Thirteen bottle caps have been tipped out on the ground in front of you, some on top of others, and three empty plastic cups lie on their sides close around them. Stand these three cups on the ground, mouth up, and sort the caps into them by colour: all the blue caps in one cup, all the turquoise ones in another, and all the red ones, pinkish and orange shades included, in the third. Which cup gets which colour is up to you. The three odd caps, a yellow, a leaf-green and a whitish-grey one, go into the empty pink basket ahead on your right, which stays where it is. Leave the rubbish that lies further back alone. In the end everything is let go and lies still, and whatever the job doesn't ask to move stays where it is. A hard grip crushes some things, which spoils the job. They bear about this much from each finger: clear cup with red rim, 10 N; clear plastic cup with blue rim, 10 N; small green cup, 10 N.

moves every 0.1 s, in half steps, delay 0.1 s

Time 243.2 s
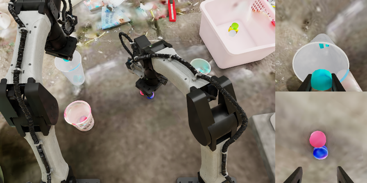C566 R510692338500600500568500573052 L440664359500600508595503470028

R499554512 L496552520506500501490
R501564510 L495554516
R501560508498500500500 L495536514508500501490
R501556506 L497524510506500501490
R504542504 L497504508508500501490
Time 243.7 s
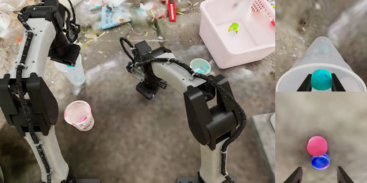C566 R510699338499600501568500573052 L440675359500600506595502470028

R506532501494500497500 L500496504506500501490
R506522501494500497469 L498492500504500500514
R506522501494500497469 L498488498504500500509
R504520502494500497484 L498488498504500500505
R504520502 L500488498
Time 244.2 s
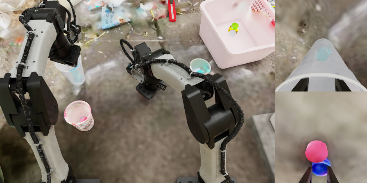C566 R510701338499600502568500573022 L440677360500600507595502470038

R504520502 L498488498
R504520502 L498488498
R504520502 L498488498
R511490491490498495500 L500458484500500500500
R516460479487498493500 L501428470494500499500
